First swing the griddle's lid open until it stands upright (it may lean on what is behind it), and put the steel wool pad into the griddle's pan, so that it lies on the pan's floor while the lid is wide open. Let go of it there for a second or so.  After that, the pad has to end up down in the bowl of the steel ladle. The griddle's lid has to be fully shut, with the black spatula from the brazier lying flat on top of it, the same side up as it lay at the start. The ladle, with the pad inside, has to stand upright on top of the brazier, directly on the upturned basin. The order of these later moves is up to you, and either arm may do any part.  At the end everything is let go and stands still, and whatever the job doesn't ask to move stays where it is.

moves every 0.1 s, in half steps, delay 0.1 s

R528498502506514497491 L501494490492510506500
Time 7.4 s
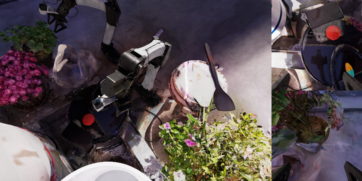C563 R367662438436555447438502578094 L471659306461586468437500577095

R558494506510526493491 L504486482483520512500
R585492503513534493495 L504480476476528516500
R599490497514534494500 L499470480471532519500
R600504499512534490500 L492466482468536519500
R567516505507528487500 L488472489475528515500
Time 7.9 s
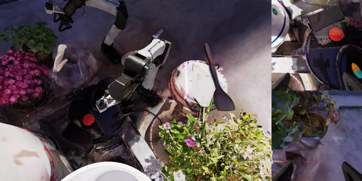C563 R379658438428557461448494585086 L474658302454582465443503582095

R559520498503520489500 L488472489476528513500
R565518487500514494500 L490472490473526513500
R577516474500508497500 L497470486471526513500
R565506481500506500500 L494470492475524512500
R557492477493502507500 L496466490469526512500
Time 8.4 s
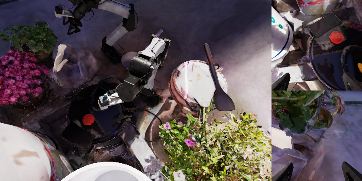C563 R393659433426558465452492588086 L475656299446574461453512587095

R550490468487496507500 L497466489465528511500
R548492458485490507500 L498466490465526511500
R547482451476486511500 L501458490458528510500
R538478448471486511500 L501456490452532510500
R520480461473492508500 L500464492461526507500
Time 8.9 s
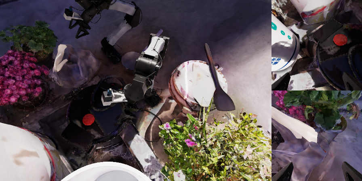C563 R406658422429551451441495581086 L477652296438564455462526589095

R513482454470496502500 L497462494461528507500
R507486446466498498500 L498460496459528505500
R511490439466494495500 L503464497460524504500
R508494439464502491500 L503464500459524502500
R505494436464508488500 L500464503459524502500
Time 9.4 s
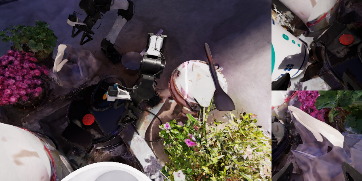C563 R412660409439546435430508571086 L480648294433554449471544585095

R511498425463506487500 L503464500459522502500
R499496446470512488500 L499470501468520502500
R499502449470518485500 L500470503466518501500
R506506445468520484500 L502470504465518500500
R519516433467516480500 L506470506463518498500
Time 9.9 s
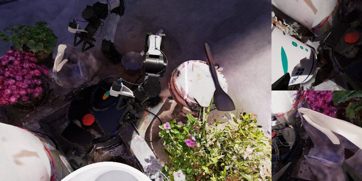C563 R416664397444542428431525568086 L482645293429545446478559577095

R509512450473518482500 L502470507467516499500
R509512456470524482500 L500472508466518498500
R519512457466524481500 L502474507465518497500
R531524450464524480500 L506472508462518497500
R516516466471522484500 L502474507469516498500
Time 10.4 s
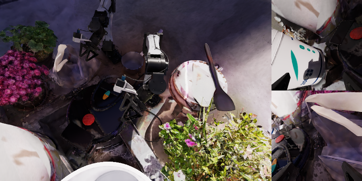C563 R423671385447540426437540567086 L485642293427537442484573567095

R518514473468524484500 L495478509479514499500
R528514477463526481500 L492482509486510500500
R542522473461522480500 L493488507493508502500
R548526479458524477500 L493488507494506503500
R548528485456526477500 L493490507494506503500
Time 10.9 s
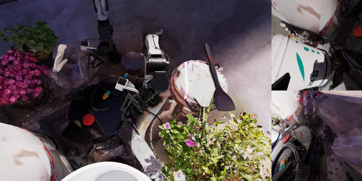C563 R433680378446536424447556564086 L486640293426533442488579560095

R541518492457524478500 L494492506496506502500
R542512499453522474500 L497494506
R548508504447522472500
R537504505456518477500
R538504509455516474500
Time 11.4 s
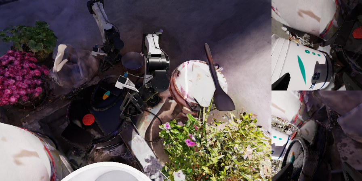C563 R446689375447528420459574553086 L485639294423531443489580558095

R541498512453514469500
R558500514451508464500
R558500514452506463500
R533492512464508471500
R526486511467508471500
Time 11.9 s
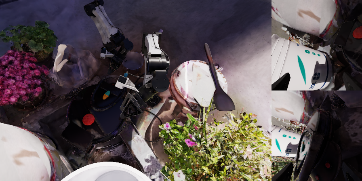C563 R458692376452518414474590534086 L485639294423531443489580559095

R524484509471506472500
R529488511474504475500
R519492509481504482500
R512492508483504483500
R510492507485504486500
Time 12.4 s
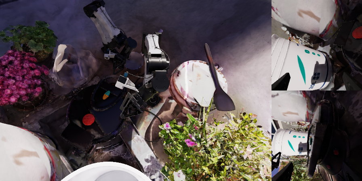C563 R465690377455513412490598519086 L485639294423531443489580559095

R512492508487504488500
R513494507488502489500
R512492508490502490500
R513492507490502490500
R510494507491504492500
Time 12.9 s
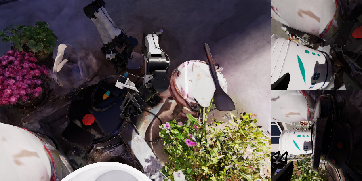C563 R468689377458510410499599512086 L485639294423531443489580559095

R503494506493504496500
R499494504496504499500
R497494506
R494496506
R494498506500504503500
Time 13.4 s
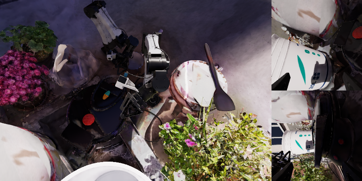C563 R470689377458509410503600509086 L485639294423531443489580559095

R496498504
R497498503
hold
hold
hold
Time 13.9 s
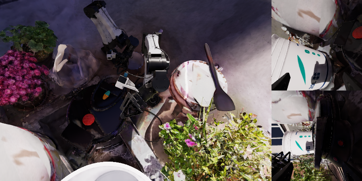C563 R469689378457509410502600509086 L485639294423531443489580559095

R503496500
R503496500
R501494499
R501494499
R501496499
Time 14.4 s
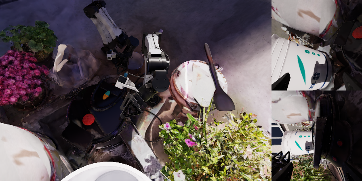C563 R469689378457509410501600509086 L485639294423531443489580559095

hold
hold
hold
R491498478506502500500
R480498457513504501500
R474502440521504501500
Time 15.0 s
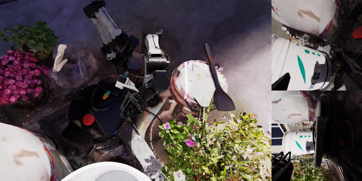C563 R469687377456509411503600509086 L485639294423531443489580559095

R476516433530498503500
R483516437534492502500
R484508441534486499500
R493482455524484495500
R498464468517484494500
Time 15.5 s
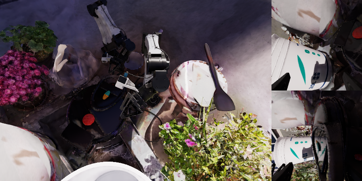C563 R462684365452521415506598521086 L485639294424531443489580559095

R499446475510484493500
R494416475500486489500
R488386472491490483500
R482362467481492479500
R484372468477496481500
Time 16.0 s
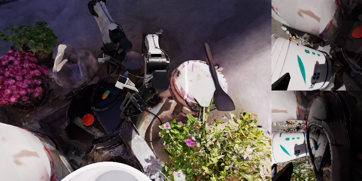C563 R461680362461536415506593536086 L485639294424531443489580559095

R482372467475496482500
R482372464475494482500
R478360457474494481500
R482374461471496484500
R482382458473496485500
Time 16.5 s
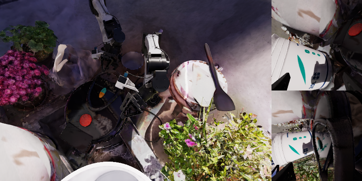C563 R458664357467537413513593535086 L485639294424531443489580559095

R482390452477494486500
R477380445476492485500
R482388452476494488500
R482390452473492488500
R480392448474490489500
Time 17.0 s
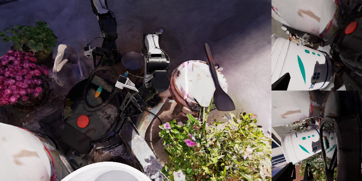C563 R454650352472536411520593532086 L485639294424531443489580559095

R476382441473490488500
R479394450473492491500
R477396448472490492500
R476398444470488491500
R470382433467488488500
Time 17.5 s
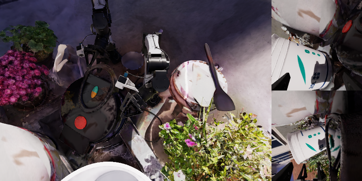C563 R450640345478536409526592530086 L485639294424531443489580559095

R474392443467492491500
R473394441466490492500
R472398440466488492500
R466388429463486492500
R472400440466488495500
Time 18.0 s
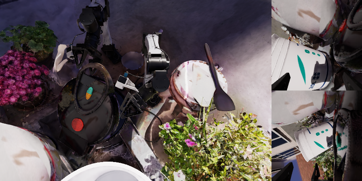C563 R445628335485531406531591526086 L485639294424531443489580559095

R472404440465488497500
R467406436463486495500
R461398425460484495500
R466412437463488498500
R463416437462486500500
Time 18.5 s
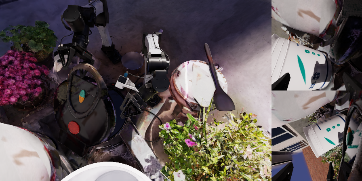C563 R440617324494522403536592518086 L485639294424531443489580559095

R460418435460484501500
R448408424455480501500
R456424439459486502500
R469446460469492504500 L472502512499504501500
R480466481479496505500 L445504525496510502500
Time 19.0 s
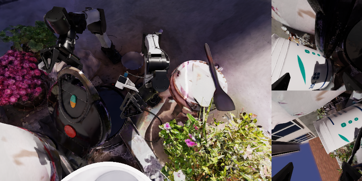C563 R434608314504507400538592508086 L485639294424531443489580559095

R481468488480498506500 L425504539496514504500
R483468489480500506500 L425504539497514509500
R481468488480502506500 L438504524499508510500
R481468488480502506500 L443506499503506508500
R483470489483502506500 L444506480506506508500
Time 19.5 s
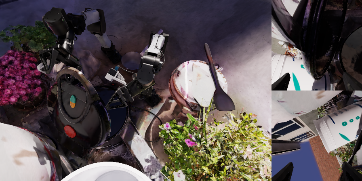C563 R434607313506506400538592508086 L470639303416527453495582558095

R483472492483502506500 L441506463509506508500
R486476495487502505500 L439510451512508508500
R489482497490504504500 L441506446512508508500
R492486500493504504500 L442490451509508508500
R493490502496504504500 L445468451509506511500
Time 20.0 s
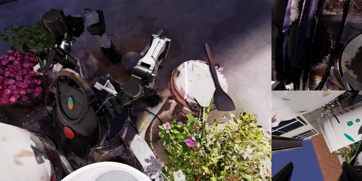C563 R433605311506500400537593503086 L459644294413530461496575565095

R494492503 L448448445509502514500
R494492503 L462458459507500513500
R503516525504502504486 L463462451513496510500
R521540545511496505486 L465462444519492507500
R524542553511496505493 L465464442517490505500
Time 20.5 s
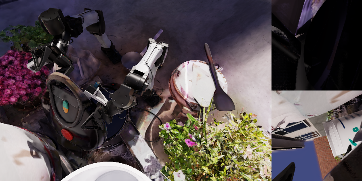C563 R428605312500497400533594497076 L451638284411529464495571570095

R526524557507498515500 L467470436520484502500
R524522550508500527500 L463472432520482499500
R522534535511500527500 L466474434517484500500
R519558526519502532500 L469480437514484500500
R516574524525504538500 L473488447514484497500
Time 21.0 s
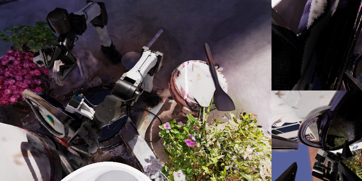C563 R427611320496501400519598500073 L444633271414534462490562578095

R513588524531506540500 L475490448513484495500
R515592528531506543500 L475494448511484497500
R516596529534502543500 L476498453508484497500
R516600532535502544500 L476504455508484497500
R520568525526498530500 L482508469506488497500
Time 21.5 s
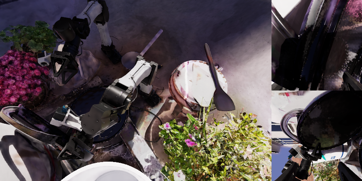C563 R424627323485515402494599516073 L439630261418538457485558580095

R522570526528496529500 L488512483506492497500
R519576529531496532500 L493514496506496497500
R523568528527496523500 L493510499
R522576529530496526500 L492512500
R521582533533494529500 L490514499
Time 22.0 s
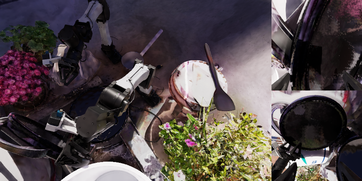C563 R422639326477524406474592530073 L438630258420539454482557580095

R522574532529494522500 L492514500
R519576535532494525500 L493510499
R519580538533494526500 L499506499
R522570535529492522500
R521576539532492525500
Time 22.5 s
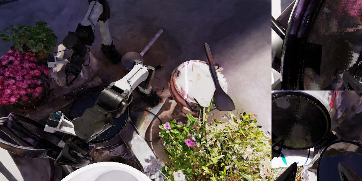C563 R419652331471534411459580544073 L437631258421541455482556581095

R520580543535492527500
R521568539530492520500
R518570542532490522500
R517576546535490525500
R520568543532490519500
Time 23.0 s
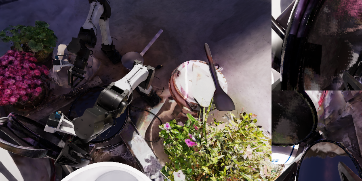C563 R418664336464543417446563556073 L437632258421541455482556581095

R517572546535492522500
R514576549536490526500
R517568546532490519500
R514570549533490520500
R510570554536490523500
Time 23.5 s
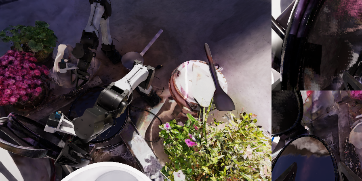C563 R416676343458550424436542564073 L437632258421541455482556581095

R513560548532492519500
R508566552534492519500
R504570556537492522500
R507564554534492516500
R503564555534494516500
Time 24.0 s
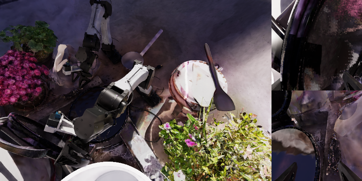C563 R413686351451556433429520568073 L437632258421541455482556581095

R501558554534494516500
R503562558534494516500
R507548545527494509500
R507542539523496505500
R507536537521496504500
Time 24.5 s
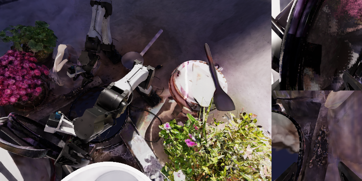C563 R411695357446560441426500567073 L437632258421541455482556581095

R507538539521496504500
R510538539520496502500
R511534535518498501500
R511532532517498500500
R509532531516498498500
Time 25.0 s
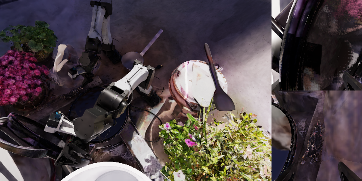C563 R410698361443561445426491566073 L437632258421541455482556581095

R511534532517498497500
R511534532517498497500
R515526528514498497500
R516526526513498495500
R516522524511498494500
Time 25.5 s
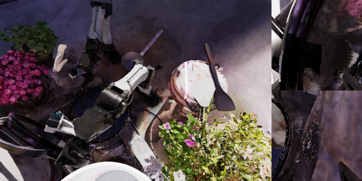C563 R409700363442562447426486565073 L437632258421541455482556581095

R518522522510498493500
R519520521508498491500
R519520521508498491500
R517520519508498494500
R515520517508500494500
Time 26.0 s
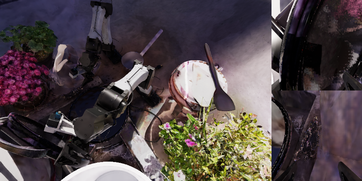C563 R409700364442562448426485565073 L437632258421541455482556581095

R512518511507500493500
R510512504504498496500
R508506500
R506502497
R503500497
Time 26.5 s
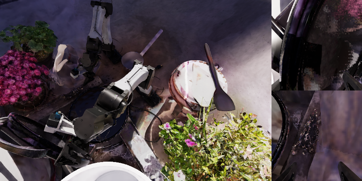C563 R410703366443565450426484565073 L437632258421541455482556581095

hold
hold
hold
R481520485494496492500
R467540471488492483500
R461546457485488481500
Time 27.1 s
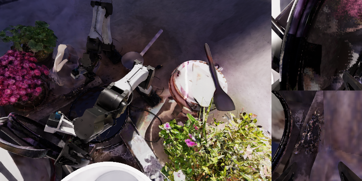C563 R410704365446566449424488564073 L437632258421541455482556581095

R467544444484484485500
R480530437484484491500
R483520440486486498500
R476518447489492500500
R470518450490496502500
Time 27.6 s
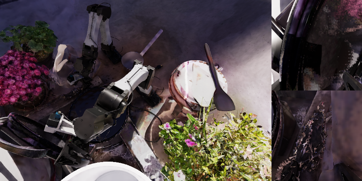C563 R405714359455569443420499561073 L437632258421541455482556581095

R479512458494498503495
R491512469500498503495
R495512485504498501490
R494512492504498501490
R496512493504498501490
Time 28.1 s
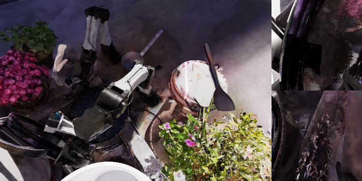C563 R403714353455565439420502560062 L437632258421541455482556581095

R494512494507500501490
R494512494507500501490
R494512494507500501490
R496512499507500501490
R497512503506500500490
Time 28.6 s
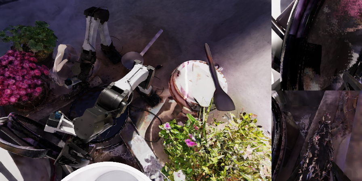C563 R403714352455565438420501560048 L437632258421541455482556581095

R499512507506500500495
R499512507506500500495
R504492507506500500495
R510470510506500500505
R514450511
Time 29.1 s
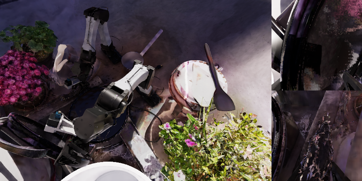C563 R402714352455566439420500559046 L437632258421541455482556581095

R520432508500500500505
R523412505494500500505
R520396499487502502505
R511408497484502502505
R504428496483504503505
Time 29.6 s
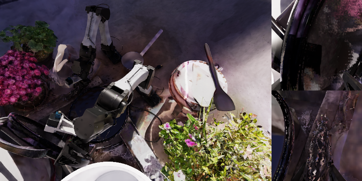C563 R406708354457571444419496558037 L437632258421541455482556581095

R500448494484504502505
R500452492483504500505
R498450487482504502500
R498448487480504503505
R498450484482502502500
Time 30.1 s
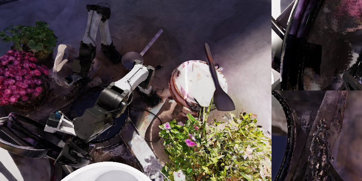C563 R407706355457571445419496559032 L437632258421541455482556581095

R497458486483502503500
R497472489489500503500
R498490493494500500500
R498498496
hold
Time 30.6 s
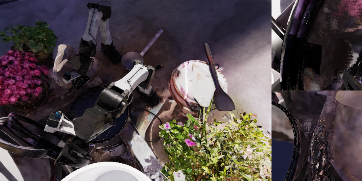C563 R406700354455567441420499560032 L437632258421541455482556581095

hold
hold
hold
hold
R522494480497490500500
R544484459494480500500
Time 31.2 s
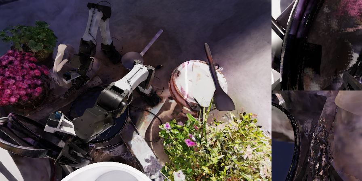C563 R406700353455566440420499560032 L437632258421541455482556581095

R543486461494480500500
R554490455496476499500
R558502453499474499500
R568506449501470499500
R576512446503466500500
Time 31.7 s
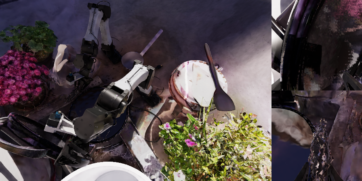C563 R415695345463563431413503549032 L437632258421541455482556581095

R578516447504466501500
R577520451506466503500
R579528454509466503500
R582532457509466503500
R578534461509468503500
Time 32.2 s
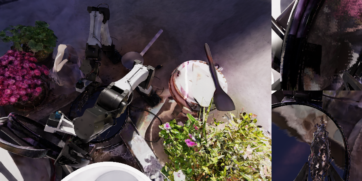C563 R430696335477563426405502531032 L437632258421541455482556581095

R570538467509472503500
R560540474509476503500
R542546482506482503500
R531550488506486503500
R517554494504492501500
